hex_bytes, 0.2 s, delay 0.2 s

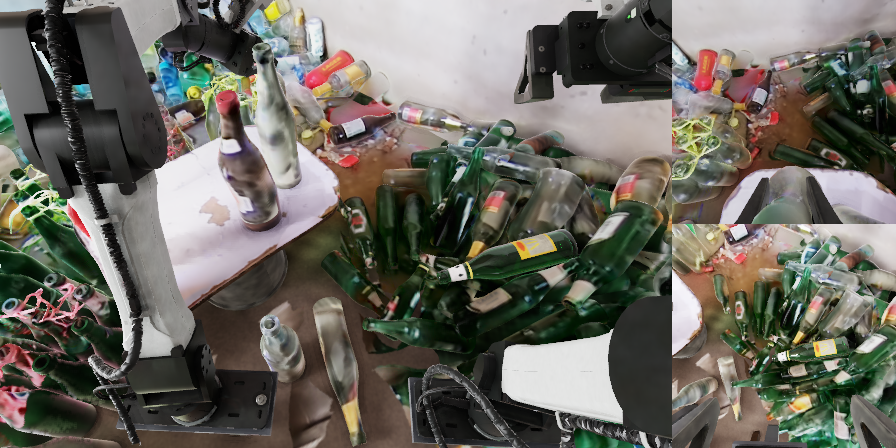R 253 242 349, 1 87 49, 100 0 -1, 94. L -132 359 628, 60 61 52, 67 -2 -74, 27. Camera 832, -1 81 58, 100 1 0

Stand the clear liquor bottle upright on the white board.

8008008008008008000007DC80482980A803812FFF
